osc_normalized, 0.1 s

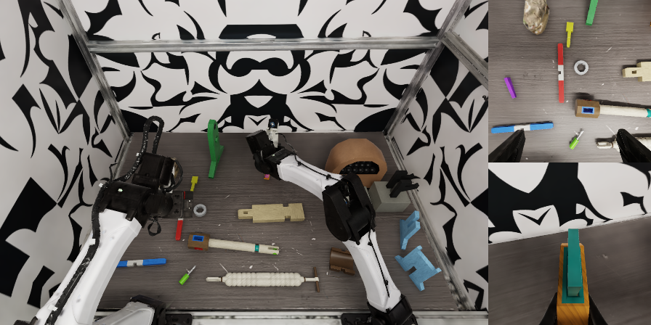R 564 -40 128, 84 -21 -51, -24 -97 1, 20. L 256 257 229, 47 -1 -88, -1 -100 0, 90. Camera -126 59 882, 63 0 -78, 0 -100 0

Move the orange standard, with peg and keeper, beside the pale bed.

[-0.040, -0.011, 0.020, -0.006, 0.009, -0.005, 0.86, 0.000, 0.000, 0.000, 0.000, 0.000, 0.000, -1.00]
